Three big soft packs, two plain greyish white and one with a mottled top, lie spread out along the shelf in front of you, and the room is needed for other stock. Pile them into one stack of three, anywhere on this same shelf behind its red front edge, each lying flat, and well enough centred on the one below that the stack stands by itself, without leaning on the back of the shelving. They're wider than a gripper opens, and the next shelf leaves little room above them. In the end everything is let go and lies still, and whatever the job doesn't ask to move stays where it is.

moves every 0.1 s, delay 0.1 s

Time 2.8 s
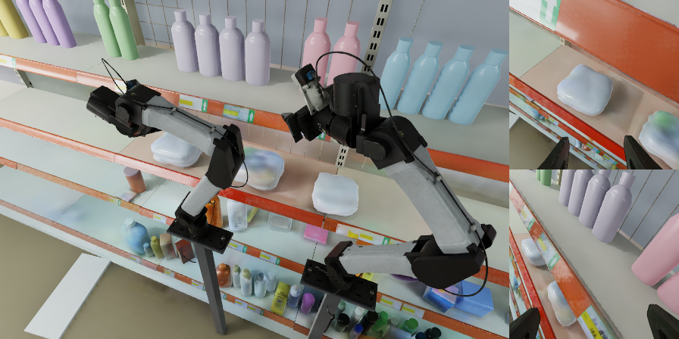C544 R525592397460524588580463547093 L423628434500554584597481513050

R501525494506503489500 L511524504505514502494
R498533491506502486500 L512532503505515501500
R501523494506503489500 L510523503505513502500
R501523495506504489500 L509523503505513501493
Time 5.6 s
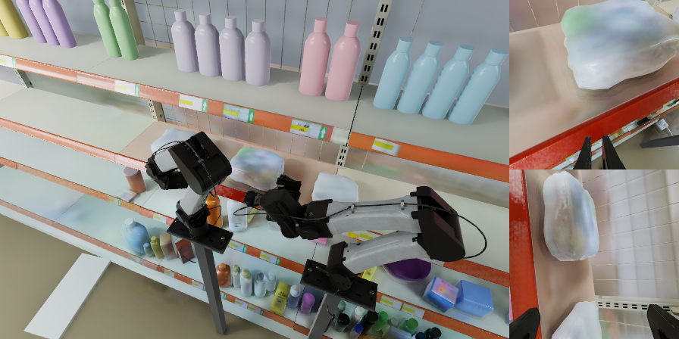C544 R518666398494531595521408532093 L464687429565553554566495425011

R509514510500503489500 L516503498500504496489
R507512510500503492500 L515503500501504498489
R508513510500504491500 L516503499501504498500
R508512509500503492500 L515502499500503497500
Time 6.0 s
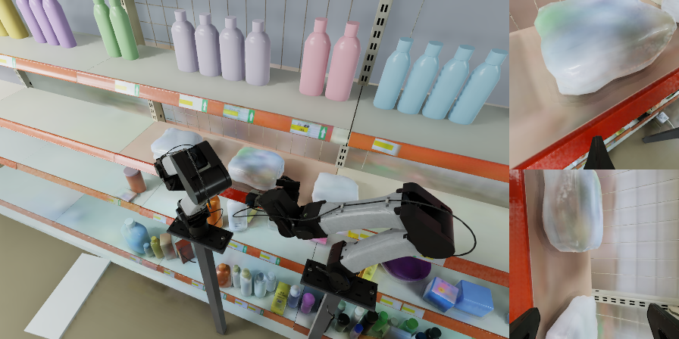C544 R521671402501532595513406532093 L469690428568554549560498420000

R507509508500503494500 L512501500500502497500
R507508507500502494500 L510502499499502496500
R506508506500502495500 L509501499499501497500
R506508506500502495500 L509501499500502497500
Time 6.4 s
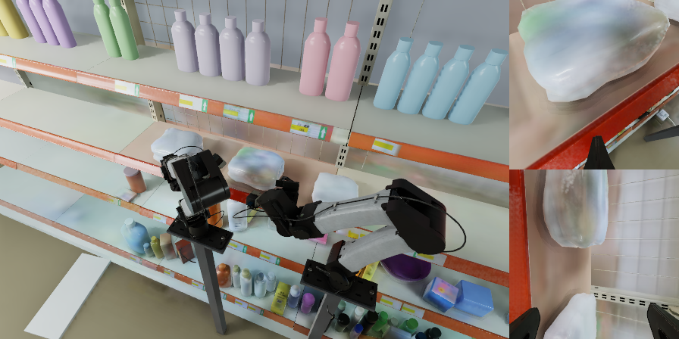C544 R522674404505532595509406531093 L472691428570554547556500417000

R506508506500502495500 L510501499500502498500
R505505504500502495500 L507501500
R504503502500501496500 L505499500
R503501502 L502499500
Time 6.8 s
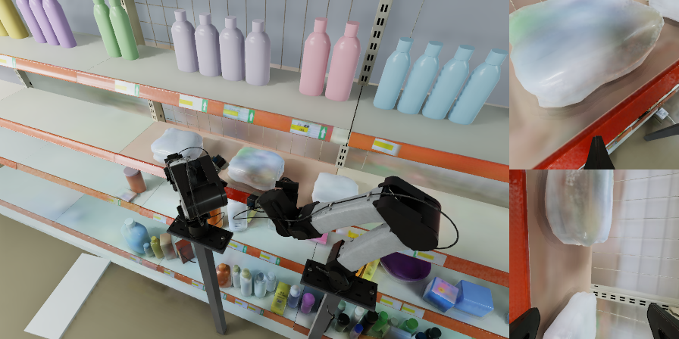C544 R523676406507532594506405532093 L475692428571553546554501416000

R503500502 L502499500
R503500502 L502499500
R503500501 L502499500
R503500501 L501498501
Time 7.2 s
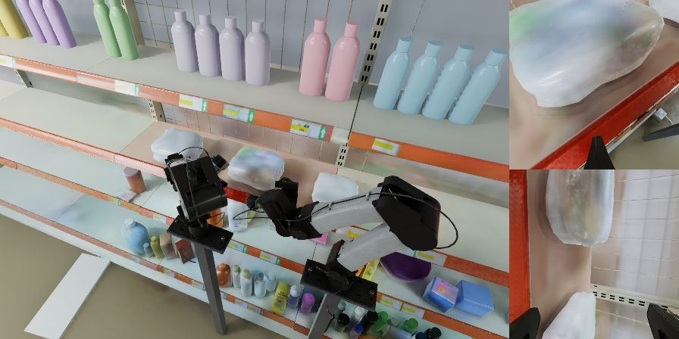C544 R523676406507532594505405532093 L475692427571553546554500416000

R503500501 L501498501
R503500501 L501498501
R503500501 L502498501
R502500501 L501498501
R502500501 L501498501
L501498501
L501498501
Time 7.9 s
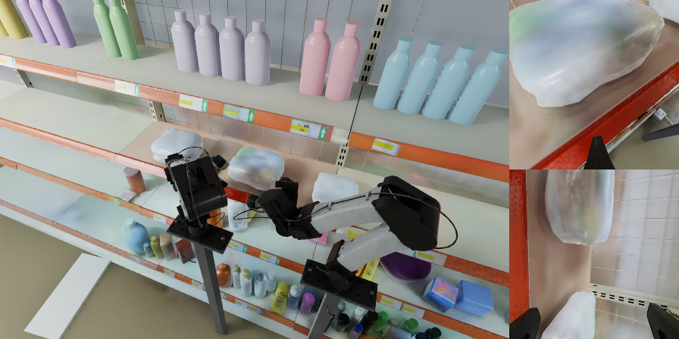C544 R523676406507532594505405532093 L475692427571553546554499416000

L501498501
L501498501
L508503509
L514508518
L517510520496498496500
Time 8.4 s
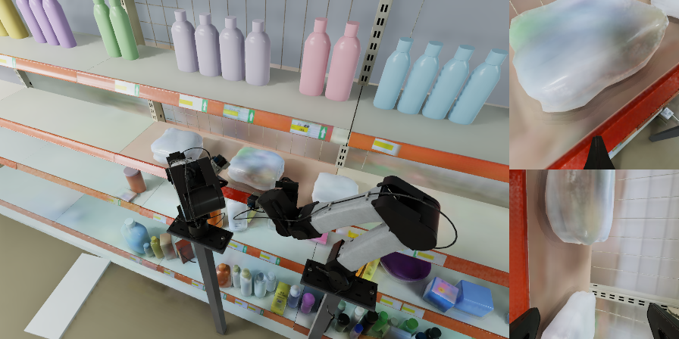C544 R524677406508532594504405532093 L476692431571552547552507415000

L514513519489495494500
L509512522487494495500
L505510525488494496500
L502506530491495498500
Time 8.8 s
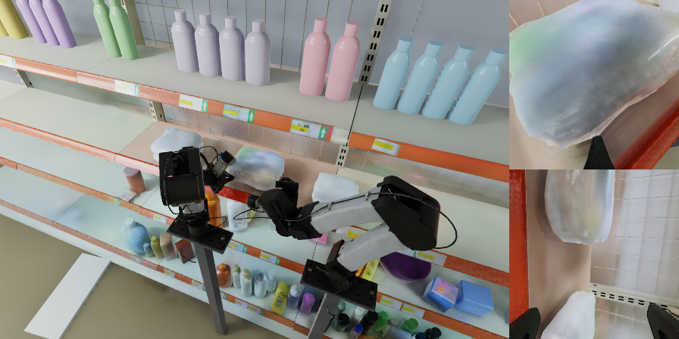C544 R524676406508532594504405532093 L481695438573550546551505414000

L501499537495496499500
L502495542499497500500
L503493543501497500500
L506494541501497500500
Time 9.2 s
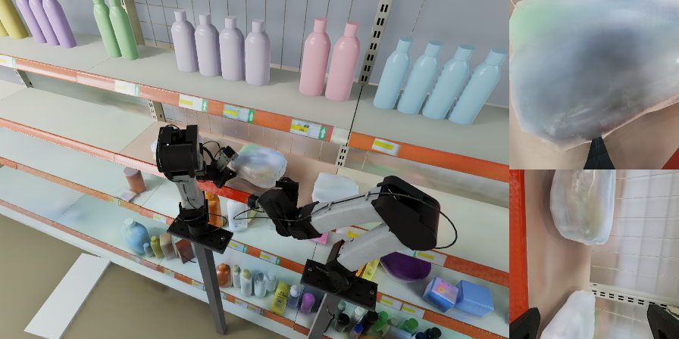C544 R524676406508532595504405531093 L482698447573553544553497415000

L508494540500496500500
L510494540500496500500
L511494540500495500500
L513494540501495500500
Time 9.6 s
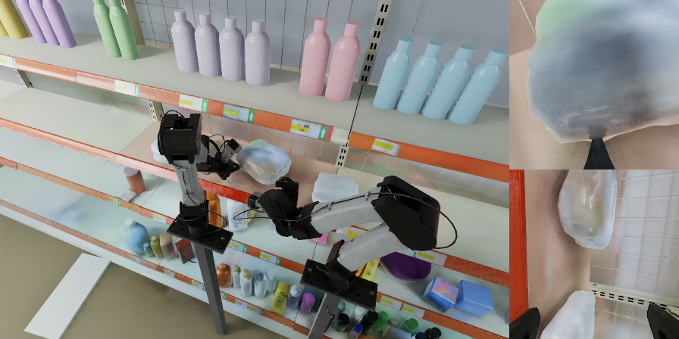C544 R524676406508532595504405531093 L486698458572553545554497416000

L515494538501495500500
L517494533500494500500
L519494528500494500500
L520494520501494500500
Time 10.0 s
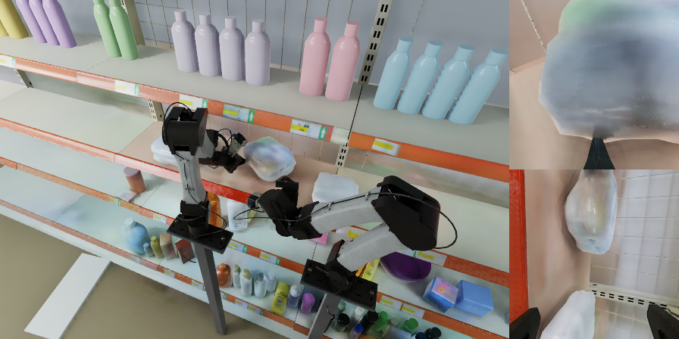C544 R524676406508532595504405531093 L491698467571553546556497417000

L519495515501495500500
L516495511500495500500
L513496509500495500500
L511494509501496500500
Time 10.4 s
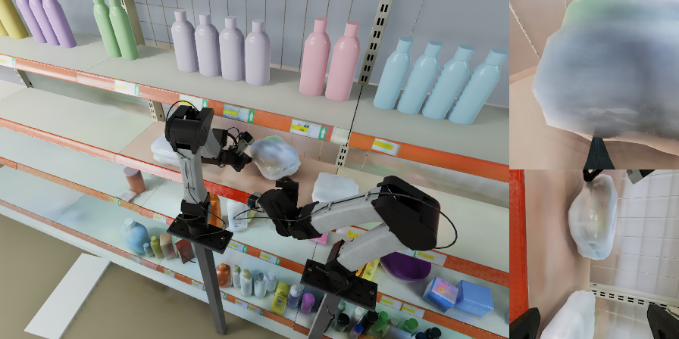C544 R524676406508532595504405531093 L498698468569554548558497419000

L510495508501497500500
L509495507502497500500
L510494507502497499500
L510495505
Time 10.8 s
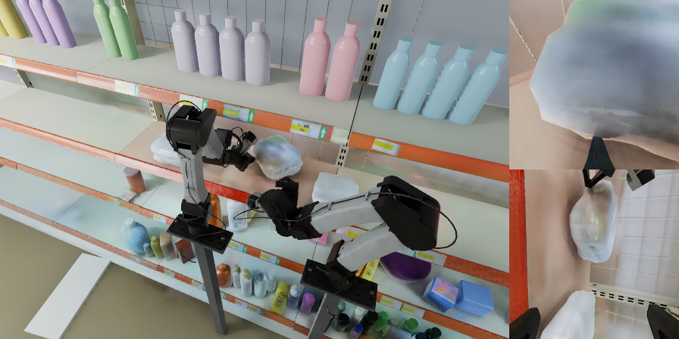C544 R524676406508532595504405531093 L500698468568554550560498420000

L507497504
L505498504
L503498504
L502498504
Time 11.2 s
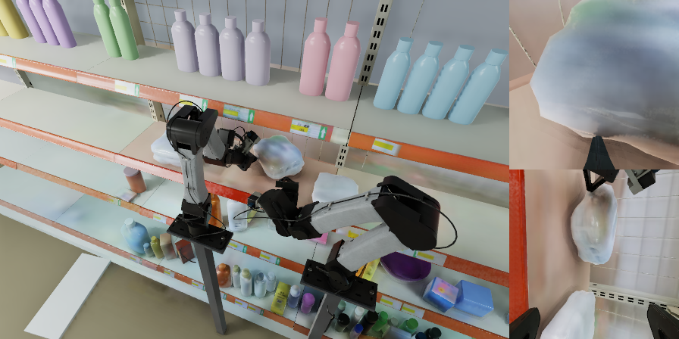C544 R524676406508532595504405531093 L502697469568554550561498421000

L502498504
L502498504
L502498504
L502498504
L502498504
L502498504
L501498504
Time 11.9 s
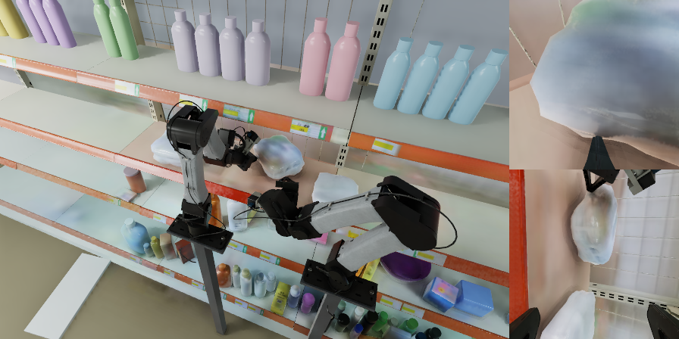C544 R524676406508532595504405531093 L502698469568554551561498421000

L501498503
L501498503
L501497504
L501497504
R493504506500501500500 L489493495
R486507513500503499500 L477489487
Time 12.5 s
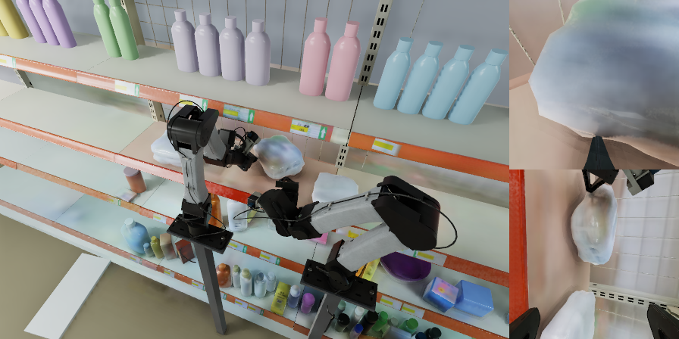C544 R524677406508531595505405531093 L503698469567554551562497421000

R486507513499503499500 L476488484
R481500518501503501500 L473484481504502499514
R477497521503504504500 L471484477504503499506
R480497518502503503500 L476487480503503499500
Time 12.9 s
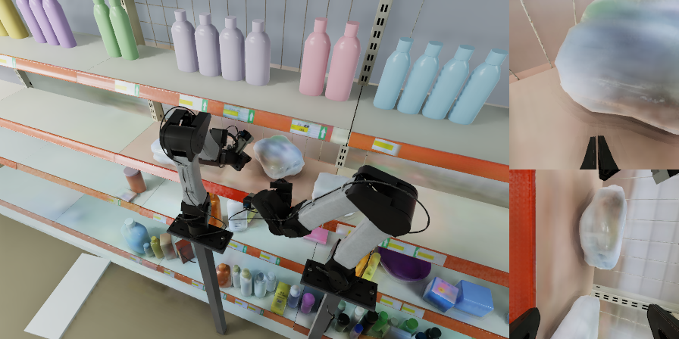C544 R520682410512533594502406533093 L494694465566554553564496423006

R482499517502503502500 L481477489505503498504
R481498519503503502500 L482471495505502497508
R480499518502503502500 L482468500506501496500
R486499518501503501500 L483460510509501496513
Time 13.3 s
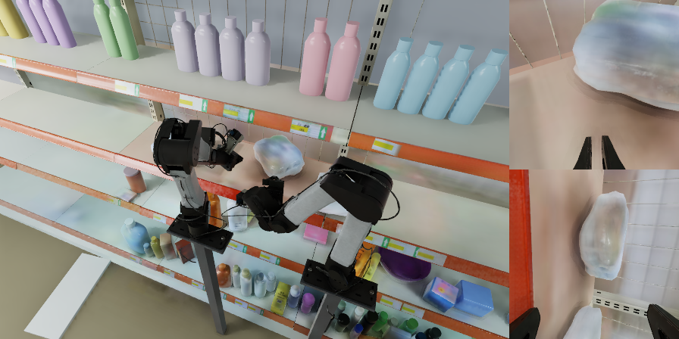C544 R515684415515533593502405533093 L486689462566553554566495425011

R489498520502503502500 L483457515509500496513
R490499522502503502500 L481453518509499496506
R493501524501503501500 L474459517508498497507
R496501527 L468466517507498497507
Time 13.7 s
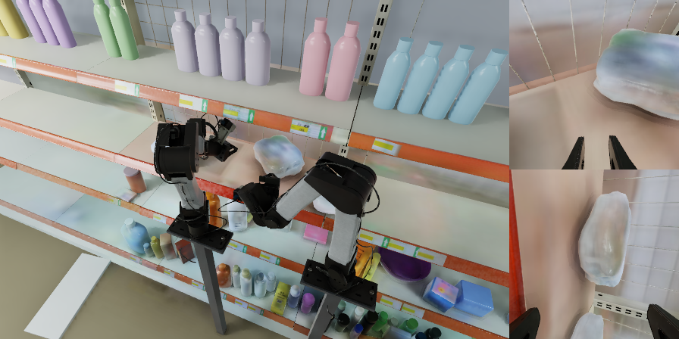C544 R514686421519532593504405532093 L480679467565548559569495428025

R497501527500502501500 L467473514507499498500
R496501526 L466481513506500499500
R495501526498500501500 L464488511505500500500
R495500528 L461491511505500500500
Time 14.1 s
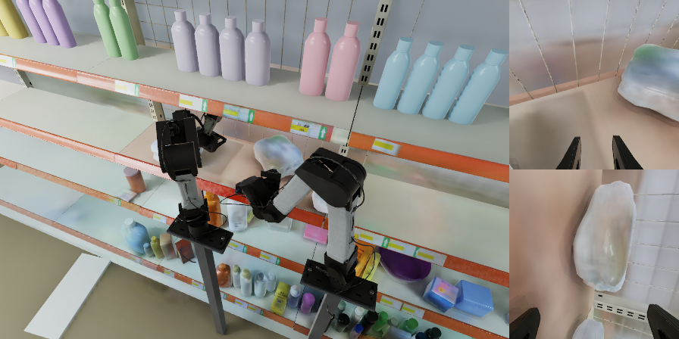C544 R516688428524532592505405531093 L468673472562545564573494432029

R493499522 L471491508506501500500
R493501521499498502500 L471491509506501501507
R493502522499499502500 L468491509505501501507
R495502526 L460492512505500501500
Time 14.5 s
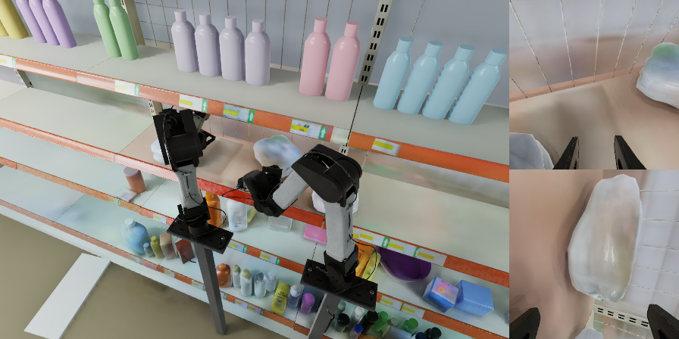C544 R518689434526533591506406533093 L457673476560545566576494435034

R494500521 L469491509506501501500
R493503519499498502500 L470491509506501501500
R492505518 L467491509505500501500
R493506520500499502500 L459492511505499501500
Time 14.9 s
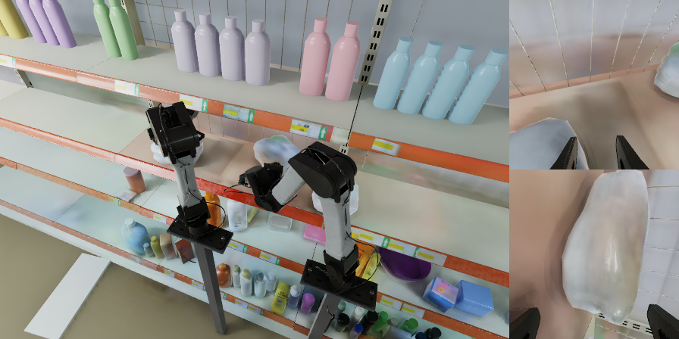C544 R519691440527534590507406533092 L445673479558544568578494438036

R493505516 L468492508505499501500
R493503517 L469492508506500501507
R495505518 L466492509505500500507
R496507519498498501500 L458493511505498500500
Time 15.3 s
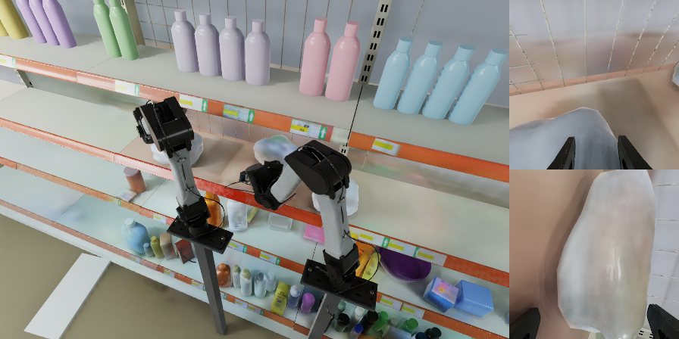C544 R520692444528533590508406532092 L434673483555544571581494441041

R495508515497497500500 L467493508505499501500
R495508515497497500500 L469493507504499501500
R496508516497497500500 L466492509504499501500
R497509519497498500500 L458493511505498501500
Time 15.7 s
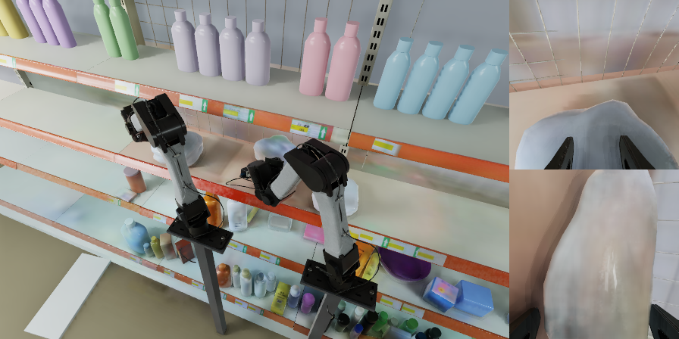C544 R521692448529533590510406531092 L422673487552544573583495444042

R497509516497498500500 L466494507504499500500
R498509516496497500500 L467494506504499500507
R498509516496497500500 L464493508504498500507
R499508519496497500500 L458493510505497500500
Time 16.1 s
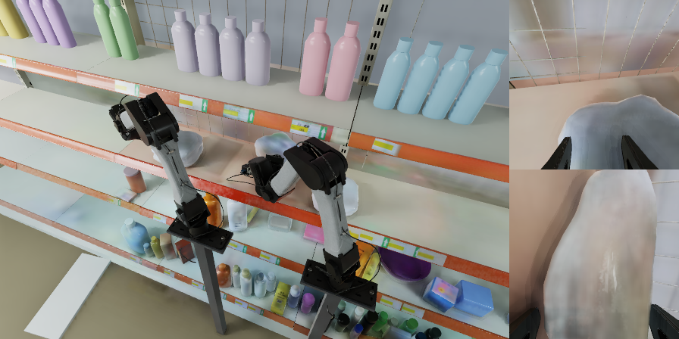C544 R521692453529533590510406532092 L411674491549544575585495448047

R498509516497498499500 L467495506504498500500
R498509515497498499500 L468496506503499499500
R498509515497498499500 L465495508503499500500
R499509518497498500500 L457495510504498501500
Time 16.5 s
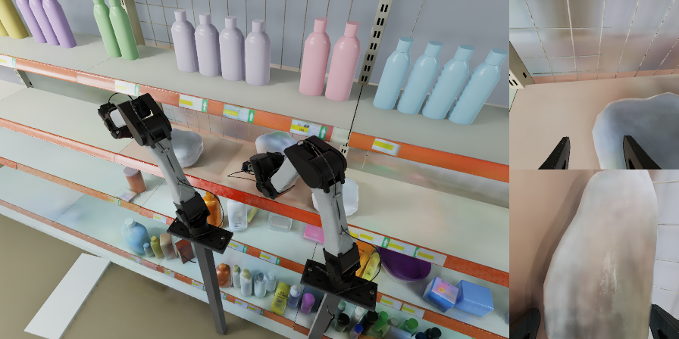C544 R522692456529533590510406532092 L399674495546544577587495451049

R501508517497498500500 L468496505504498500500
R503508521497498501500 L470501506504500500507
R505508526498498501500 L470506509503501499507
R505508525 L476516511504505500507
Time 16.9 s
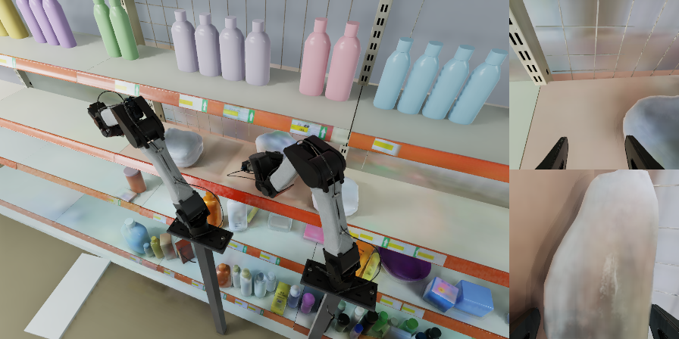C544 R521692457529534589508406533092 L388675499543543579589495454053

R505509525498499502500 L485525508503508500500
R506509524498499503500 L498528506504511501505
R506508524499499503500 L504525506506512502500
R506509524499499503500 L508519505507512503500
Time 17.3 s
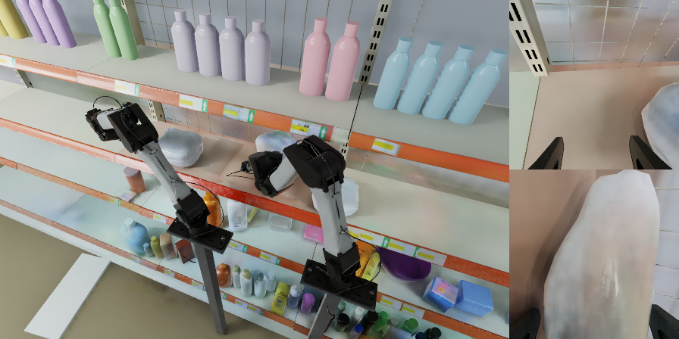C544 R521692457529534589506406534092 L384685502549545575586492449060

R506509524499499503500 L506508504507509503500
R506509524499499504500 L507505505507508503500
R506509524499499504500 L506504504506507501500
R506509524499499504500 L506506503505507500500
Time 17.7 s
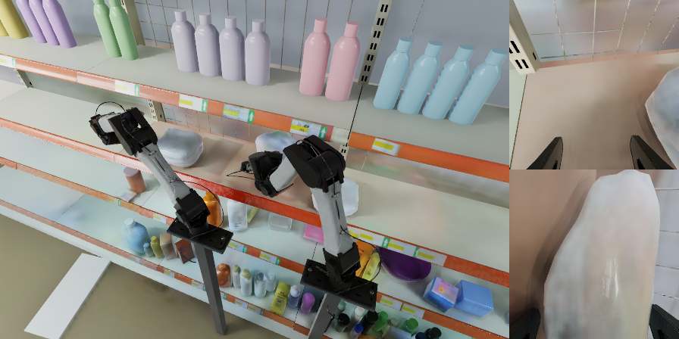C544 R521692457529534589506406534092 L386691503554545572581495442061

R506509524499499503500 L506508503505506500500
R506509524499499504500 L505506503505506500500
R506509524499499504500 L505503502505505500500
R506509524499499504500 L504503503505505500500
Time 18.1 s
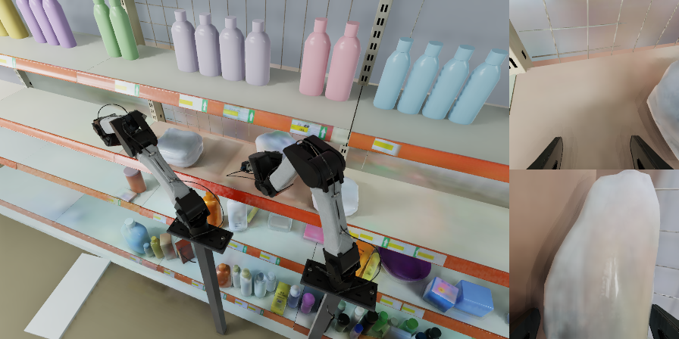C544 R521692457529534589506406534092 L387694504557545569579495438061

R507509524499499504500 L505503502505505499500
R507509524499499504500 L504503502504504499500
R506509524499499504500 L503501501504503499500
R506509524499499504500 L502497500504502499500
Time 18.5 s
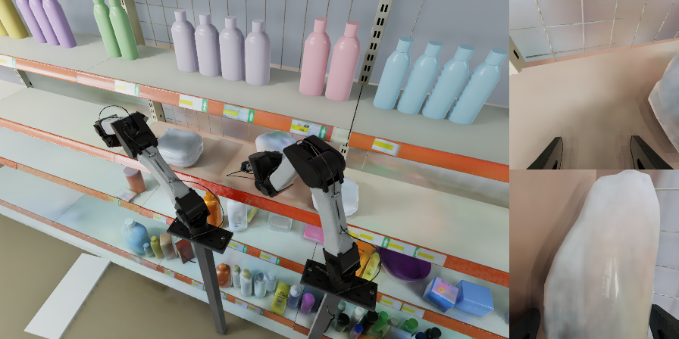C544 R521692457529534589506406534092 L388696504559544568577496436061

R506509524499499504500 L501496500504502499500
R506509524499499504500 L501496500504501498500
R506509524499499504500 L501496500504501498500
R507509524499500504500 L502496500503501498500
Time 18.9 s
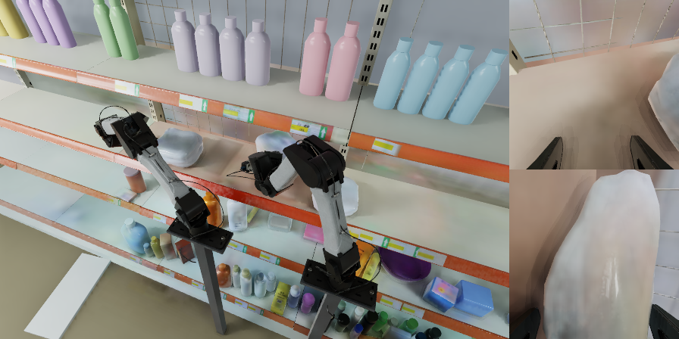C544 R521692457529534589506406534092 L389696504559544567576497435061

R506509524499499504500 L502496500503501498500
R506509524499499504500 L502496499503501498500
R507509524499500504500 L502496499503501498500
R507509524499500504500 L502496499503501498500
R507509524499500504500 L502496499503501498500
R507509524499499504500 L502496499503501498500
R507509524499500504500 L501497499503501498500
R506509524499499504500 L501498499
R507509524499499504500
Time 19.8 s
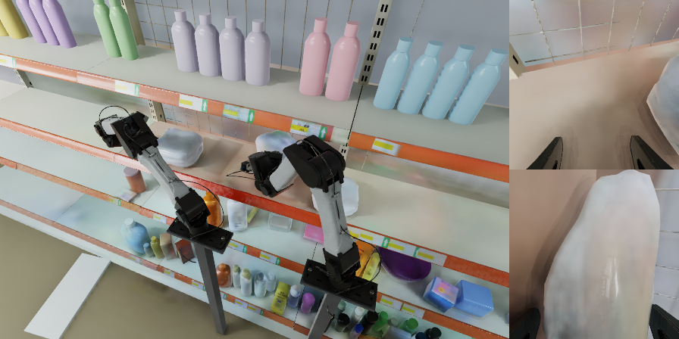C544 R521692457529534589506406534092 L389696505560542568576498435061

R507509524499500504500
R507509524499500504500
R506509524499499504500
R507509524499500504500
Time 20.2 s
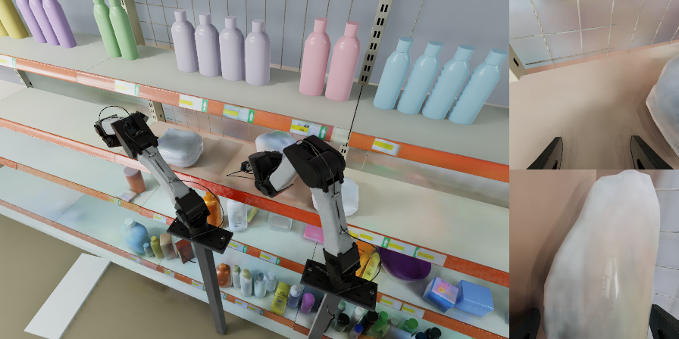C544 R521692457529534589506406534092 L389695505560541568575498434061

R507509524499500504500
R507509524499500504500
R507509524499500504500
R507509524499500504500
R500500500500500500500 L500500500
L500500500
hold
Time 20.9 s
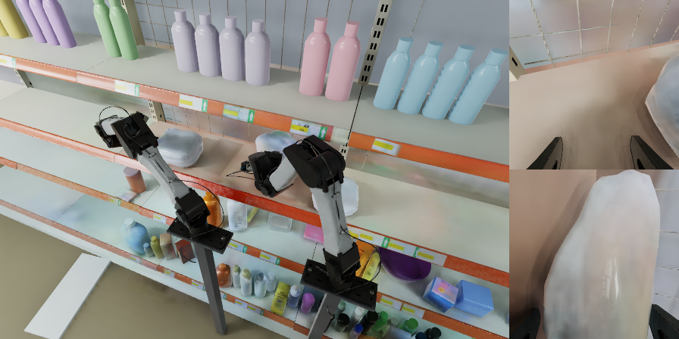C544 R521692457529534589506406534092 L389696505561541568575498434061

R501501502
R501501502
R500497502500500501500
R498492503501499502500
R499492508
R500491512502499503500
R500491515502499503500
R501491518502499503500
R502491521502499503500
R502491524502499504500
R503491526503500504500
R504491529503500504500
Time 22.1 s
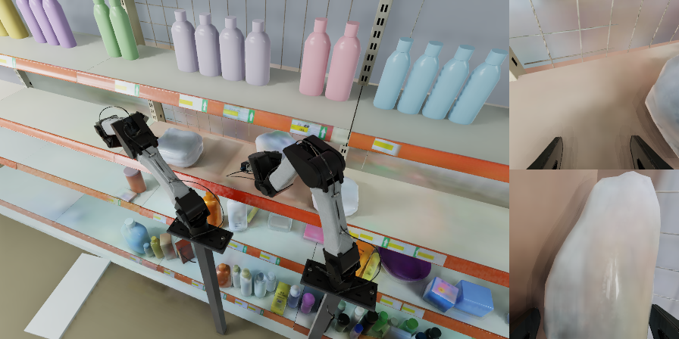C544 R520692457529534590505406534092 L389696505561541568575498434061

R505491530503500504500
R504491529503500505500
R505491529503501505500
R505491529504501505500
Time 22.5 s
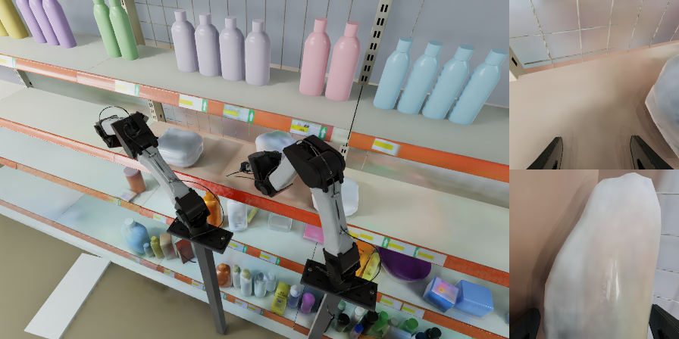C544 R520692457529534589504406535092 L389696505561541568575498434061

R505491529504501506500
R505491528504501506500
R505491529504501506500
R505491529504501506500
R505491529504501506500
R505491529504501506500
R505491529504501506500
R505491529504501506500
R505491529504501506500
R505491529504501506500
R500500500500500500500
hold
R500500497
R500500497
R500500497
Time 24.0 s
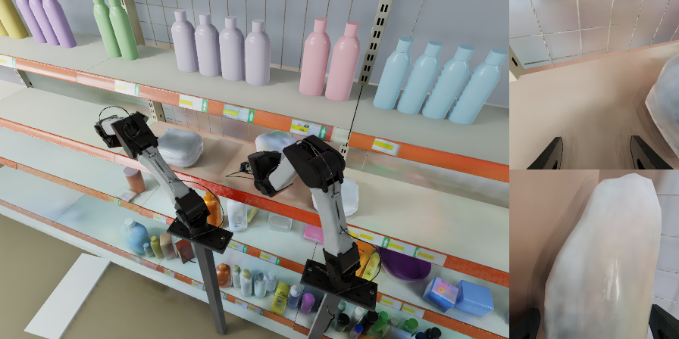C544 R520692457529534589503406535092 L389695505561541568575498434061

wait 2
R498499496501501502500
R497497493502502503500
R497497494502502503500
R496495494502503503500
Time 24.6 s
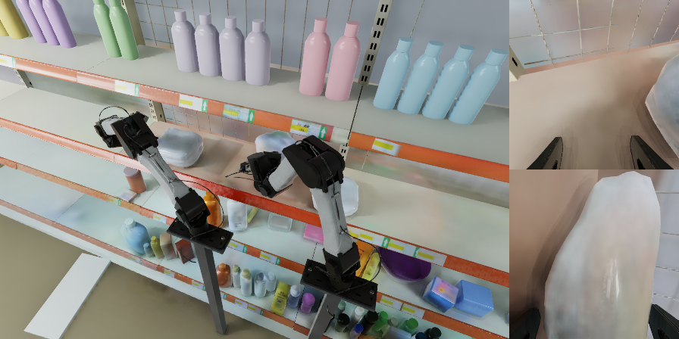C544 R520692457530533589504406534092 L389695505561541568575498434061

R494493493503503503500
R493490494504503503500
R492487497505503503500
R493488499504502503500
